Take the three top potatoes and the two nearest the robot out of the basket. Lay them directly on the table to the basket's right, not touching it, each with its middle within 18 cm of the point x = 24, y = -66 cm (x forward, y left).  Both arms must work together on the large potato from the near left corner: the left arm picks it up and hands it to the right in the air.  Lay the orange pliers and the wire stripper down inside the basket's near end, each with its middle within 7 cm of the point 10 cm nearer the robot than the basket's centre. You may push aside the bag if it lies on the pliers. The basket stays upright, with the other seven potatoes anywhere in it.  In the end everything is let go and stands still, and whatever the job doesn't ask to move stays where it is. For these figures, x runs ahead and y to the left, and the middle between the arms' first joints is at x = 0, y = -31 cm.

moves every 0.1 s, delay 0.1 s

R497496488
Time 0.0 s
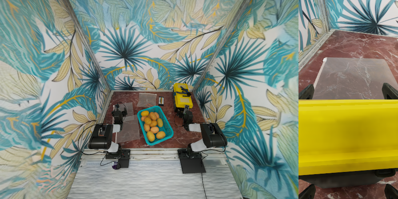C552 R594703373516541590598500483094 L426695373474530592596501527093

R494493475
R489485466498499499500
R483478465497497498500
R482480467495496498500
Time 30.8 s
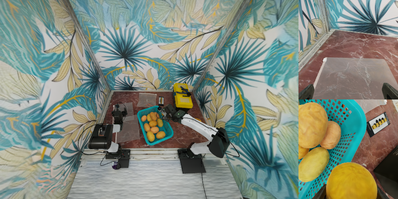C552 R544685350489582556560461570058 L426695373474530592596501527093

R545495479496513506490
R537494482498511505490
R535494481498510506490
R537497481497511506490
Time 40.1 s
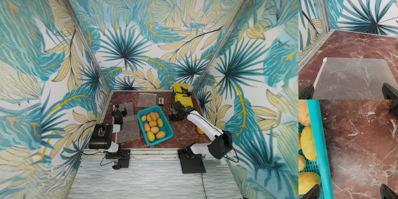C552 R559688339492597522597502524081 L426695373474530592596501527093

R461493518
R471496515501501497500
R473497514501501497500
R471496515501501497500
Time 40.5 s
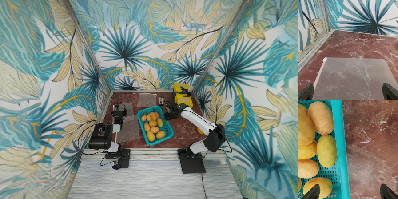C552 R548687343492597522596502527081 L426695373474530592596501527093

R461496517501500497500
R470498514
R472500513500501497500
R470499513500500497500
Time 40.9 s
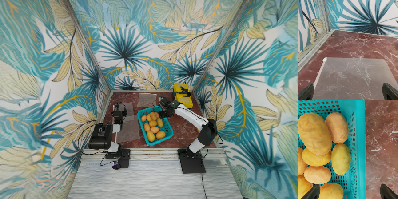C552 R537686346491597521596503529081 L426695373474530592596501527093

R463499515501499497500
R470501512501499497500
R477503509500500496500
R482502509500501496500
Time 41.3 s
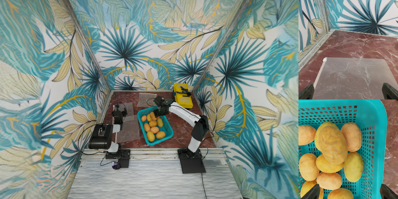C552 R526686350490598520595503532081 L426695373474530592596501527093

R481501510501501497500
R483503508501500496500
R486504507501500496500
R489504507501500496500
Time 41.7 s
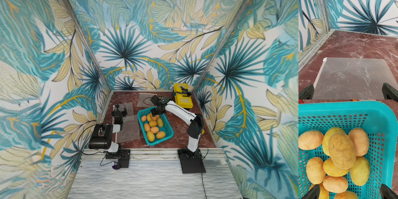C552 R519685352490598519594503533081 L426695373474530592596501527093

R491504506501501496500
R491503506501501496500
R491503506501501497500
R490504506501500497500
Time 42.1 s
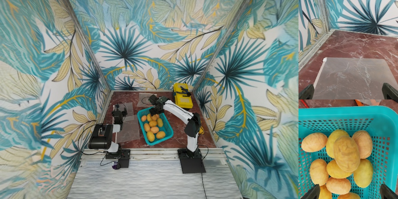C552 R517685353490598519594503533081 L426695373474530592596501527093

R494505505501500497500
R495505504502500497500
R497505503502500497500
R497504503502501497500
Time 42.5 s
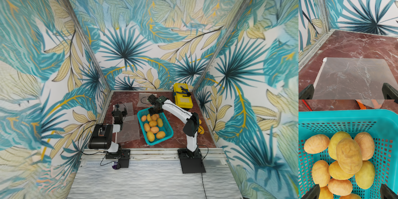C552 R515685353490598518594503533081 L426695373474530592596501527093

R498504504502501497500
R498505504502501497500
R499504504501501497500
R499502503
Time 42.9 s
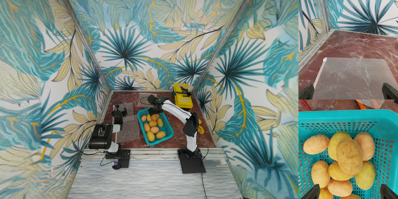C552 R515686353492598519594501533081 L426695373474530592596501527093

R500500502
hold
hold
hold
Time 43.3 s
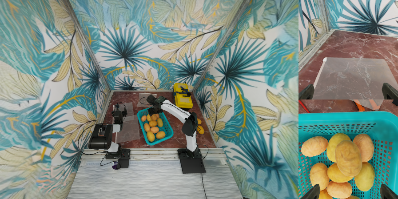C552 R515686354493598520595500532081 L426695373474530592596501527093

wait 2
R499514501500492500500
R498528503501485500500
R497540504501482501500
R494538507501483503500
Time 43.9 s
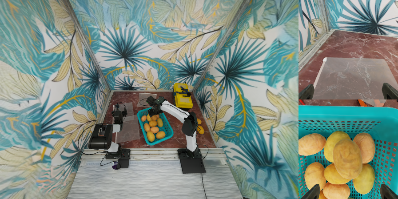C552 R516695353496598517591497541081 L426695373474530592596501527093

R491527511503486505500
R490520513503490506500
R493521511502494504500
R495521510501496503500
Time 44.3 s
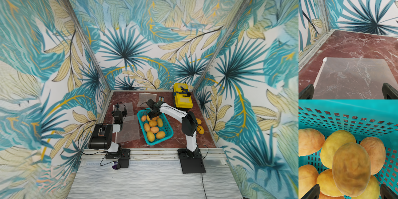C552 R514701354491598519587498550081 L426695373474530592596501527093

R496521507500497502500
R498519506499498502500
R499516505
R500516505
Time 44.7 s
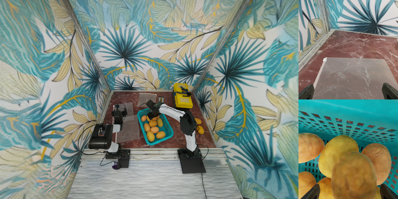C552 R513705356491598520586498551081 L426695373474530592596501527093

R500516504
R500516504
R501514503
R501511502
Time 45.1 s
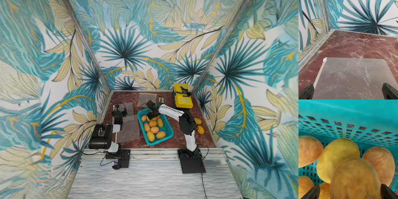C552 R512707356491598520586498551081 L426695373474530592596501527093

R502509501
R502508501
R503508501
R503508501
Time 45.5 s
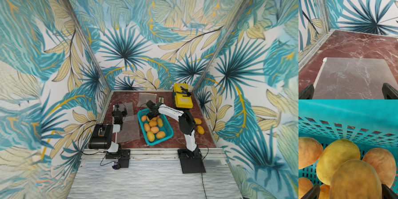C552 R512708357490598520586498551081 L426695373474530592596501527093

R502507501
R500504501
R499502500
R499502500
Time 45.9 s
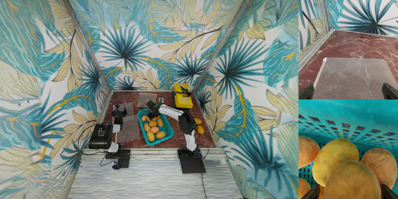C552 R513709357490598519586499552081 L426695373474530592596501527093

hold
hold
hold
R501502499
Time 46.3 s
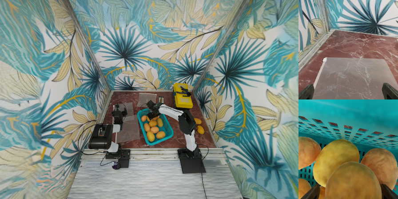C552 R512709357489598519585500552081 L426695373474530592596501527093

R501502499
R501502499
R501502499
R502502499
R502502499500500500460
R501502499500500500460
R501500498499500500460
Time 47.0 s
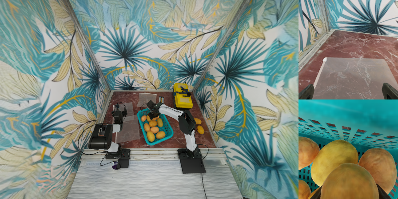C552 R513710357489598519585500552061 L426695373474530592596501527093

R500500498499500500460
R500500498499500500460
R500500498499500500460
R500500498
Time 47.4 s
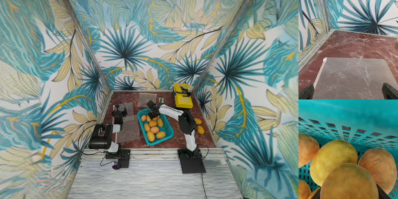C552 R513710357488598519585500552061 L426695373474530592596501527093

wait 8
R501487497500498499490
R502474496500496499490
R505453494500492500490
R508433495502489501490
R521425496504487502490
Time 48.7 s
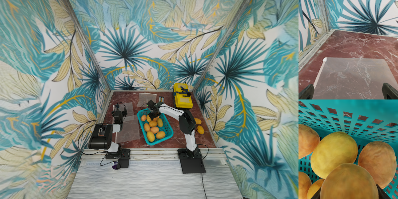C552 R514706354491599512583501556061 L426695373474530592596501527093

R534421496507485503490
R531435498508489503490
R534450499508490503490
R536468497507490502490
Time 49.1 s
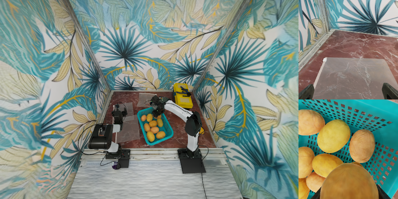C552 R522692353488599512578502563061 L426695373474530592596501527093

R540476495505489501490
R544474497507489502490
R543471500509489504490
R541472499509488504490
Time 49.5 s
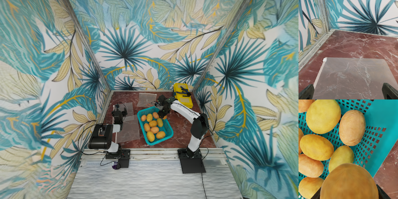C552 R536691350488599507573504569061 L426695373474530592596501527093

R539476500510487504490
R539481500509486503490
R539485499509486502490
R538489501509486503490
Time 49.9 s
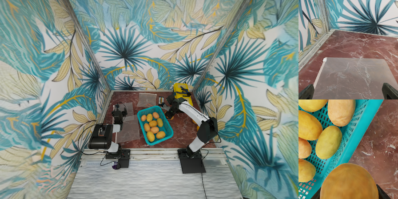C552 R552690348486599506566505575061 L426695373474530592596501527093

R537493500510487503490
R535496501510487503490
R531501503511487502490
R528506506511486502490
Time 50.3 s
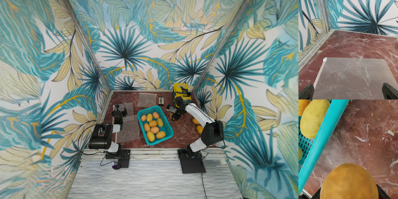C552 R566694345484599503560507580061 L426695373474530592596501527093

R527509507511486502490
R522515509512488502490
R517519511512490502490
R513520513512491501490
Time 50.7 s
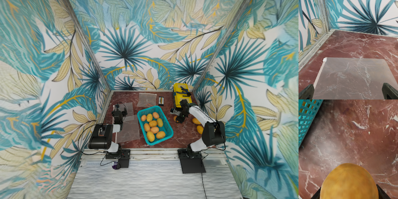C552 R575704342482598501553509584061 L426695373474530592596501527093

R507518516513493501490
R503516519512495501490
R500515518510496500490
R499511518509497500490
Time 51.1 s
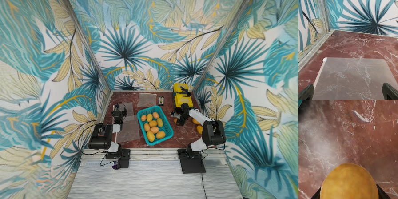C552 R577712342481598503550507587061 L426695373474530592596501527093

R500507517509498500490
R500504515509499500490
R500501514508499500490
R500500513507499500490
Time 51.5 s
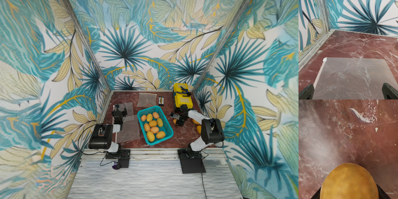C552 R576718343481598505549505587061 L426695373474530592596501527093

R500500513507499500490
R500501512506499500490
R500501511506499500490
R500499512506499500490
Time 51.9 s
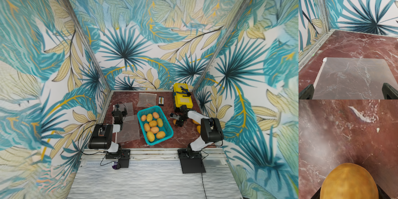C552 R576720343481598505549505587061 L426695373474530592596501527093

R500498512506499500490
R500498512506499500490
R500498512506499500490
R500498512506499500490
R500498512506499500490
R500498512506499500490
R500498512506499500490
R500498512506499500490
R500498512506499500524
R500498512506499500524
R501498511506499500521
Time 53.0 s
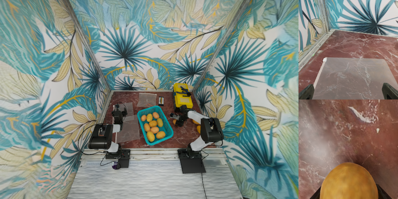C552 R576720345480598508548503588083 L426695373474530592596501527093

R501497506503500499500
R501497501
R501497500
R503484498498497500500
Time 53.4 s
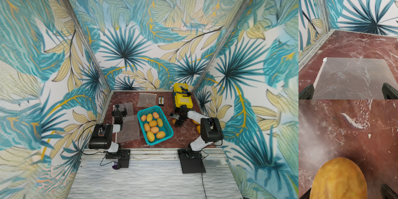C552 R576720346480597510548501588084 L426695373474530592596501527093

R504471497496494500500
R501452494493489501500
R497438488489485502500
R484437475486481503500
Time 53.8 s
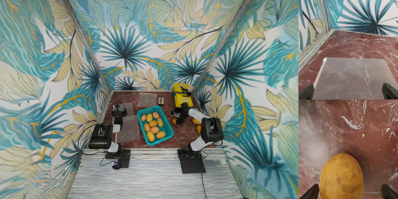C552 R577710349479598507541502591084 L426695373474530592596501527093

R474441461482480503500
R467457451480481503500
R463466449481483503500
R467473454482487502500
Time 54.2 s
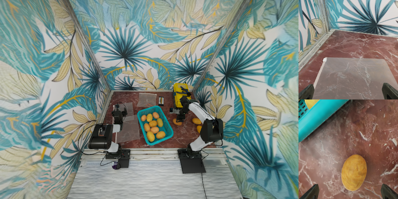C552 R568695344477597493523513597084 L426695373474530592596501527093

R466478459484489502500
R464482464485489502500
R464487466485490501500
R463493467485490501500
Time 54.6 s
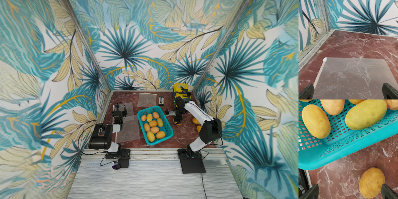C552 R556689335477595480507522597084 L426695373474530592596501527093

R463496469485491501500
R465498471485491501500
R476498478488495500500
R481499481490496500500
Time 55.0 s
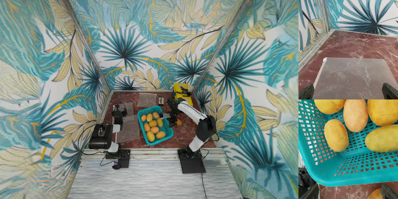C552 R546690329478593469496531595084 L426695373474530592596501527093

R483498483491497499500
R482499483491496499500
R483499484491497499500
R487499485492498499500
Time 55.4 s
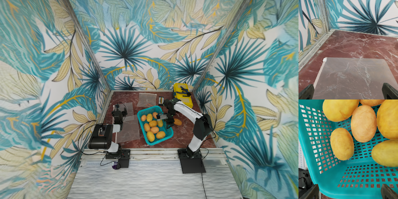C552 R540691326480591463490536593084 L426695373474530592596501527093

R490498487493499499500
R491497487493498499500
R491498488493498499500
R491498488493498499500
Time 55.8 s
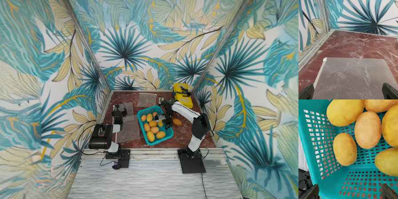C552 R537692325480590461488537592084 L426695373474530592596501527093

R492498487493499498500
R494497488494499498500
R497496490495500498500
R499495491495500498500
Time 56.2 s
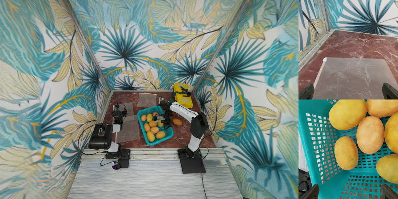C552 R535693324480589459486539591084 L426695373474530592596501527093

R499495491495501498500
R499495491495501498500
R500496491495501498500
R500497492495500498500
R500498494496500499500
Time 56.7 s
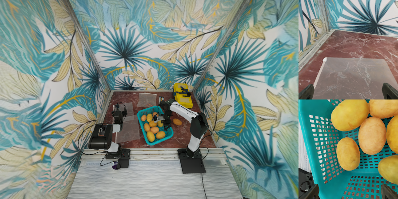C552 R535692323481588457487541590084 L426695373474530592596501527093

R500499496
R501499498
hold
hold
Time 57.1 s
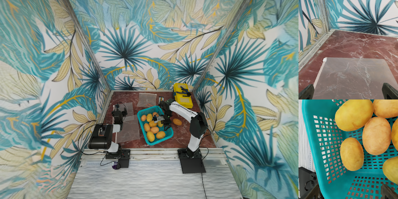C552 R535692322481587455487544589084 L426695373474530592596501527093

hold
hold
hold
hold
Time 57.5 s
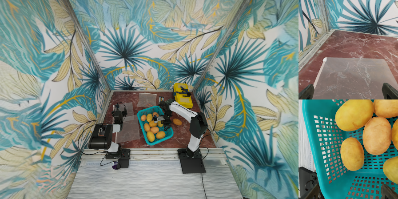C552 R535692322481587455487544589084 L426695373474530592596501527093

hold
R498515497499501498500
R497529494497502496500
R496539492496502495500
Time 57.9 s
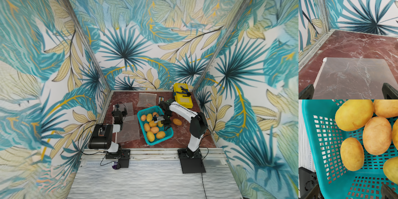C552 R535694321482587453488545588084 L426695373474530592596501527093

R493544491496502495500
R492542491498503497500
R491538492
R492527496
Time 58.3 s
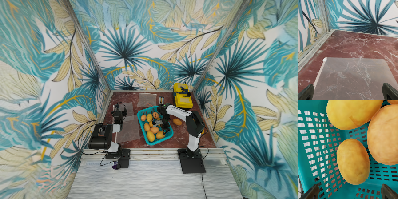C552 R534706316487585449492551586084 L426695373474530592596501527093

R492523498
R493520497
R495520494
R495518495
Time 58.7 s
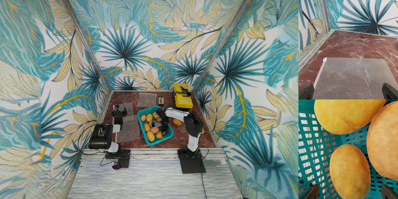C552 R533711315486585450493550586084 L426695373474530592596501527093

R495516496
R496515497
R497514496
R497514495
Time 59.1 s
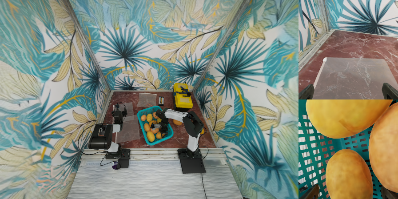C552 R532714313485586450493549587084 L426695373474530592596501527093

R497513495
R497511496
R498509496
R498508495
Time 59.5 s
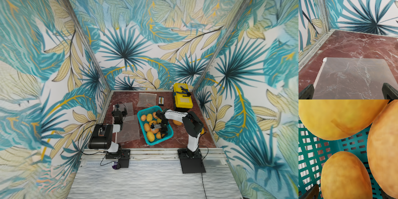C552 R532716313485586451495549587084 L426695373474530592596501527093

R498508495
R498507495
R498507495
R499506495
R499504495
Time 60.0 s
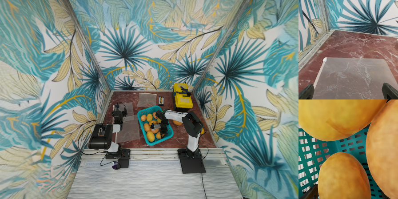C552 R531717313485586452495548588084 L426695373474530592596501527093

R500503495
R500502495
R501501496
R501501496
